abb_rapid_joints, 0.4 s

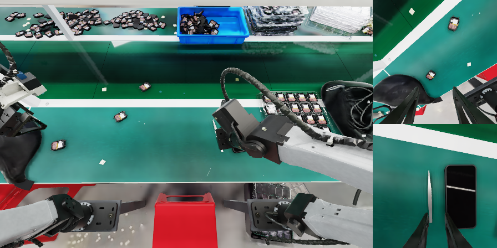R joints 42 83 44 -31 15 29, 248 -145 61, 41 3 -91, 17 -98 5, 29. L joints 32 83 74 -73 12 68, 250 423 176, 23 -11 -97, -60 -80 -5, 62. Camera 57 -2 562, 42 -1 -91, 0 -100 1
T_ROB_R: MoveAbsJ [41.8,83.1,43.6,-31.1,14.9,28.5], vmax, fine, tool0;
T_ROB_R: g_MoveTo 29.5;
T_ROB_L: MoveAbsJ [31.9,83.1,73.6,-72.7,12.5,68.4], vmax, fine, tool0;
T_ROB_L: g_MoveTo 61.5;

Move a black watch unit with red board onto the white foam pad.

T_ROB_R: MoveAbsJ [28.7,71.6,46.7,-42.9,9.4,18.2], vmax, fine, tool0;
T_ROB_R: g_MoveTo 30.3;
T_ROB_L: MoveAbsJ [34.9,89.4,69.6,-68.2,12.1,89.4], vmax, fine, tool0;
T_ROB_L: g_MoveTo 61.6;
